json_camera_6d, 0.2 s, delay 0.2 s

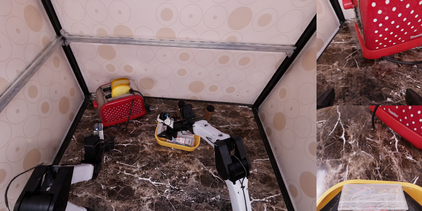R 15 133 927, -83 24 51, 18 -74 65, 68. L -296 160 882, -14 -40 90, 99 3 17, 94. Camera 859, 2 -65 -76
{"right": {"position": [0.015, 0.133, 0.927], "rotation": [-0.532, -0.628, -0.568, 0.182, -0.740, 0.648], "gripper": 0.068}, "left": {"position": [-0.296, 0.160, 0.882], "rotation": [0.092, -0.915, -0.393, 0.985, 0.026, 0.169], "gripper": 0.094}}

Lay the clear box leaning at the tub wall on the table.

{"right": {"position": [0.056, 0.123, 0.858], "rotation": [-0.671, -0.591, -0.448, 0.189, -0.721, 0.667], "gripper": 0.027}, "left": {"position": [-0.296, 0.159, 0.882], "rotation": [0.092, -0.915, -0.393, 0.985, 0.026, 0.169], "gripper": 0.094}}
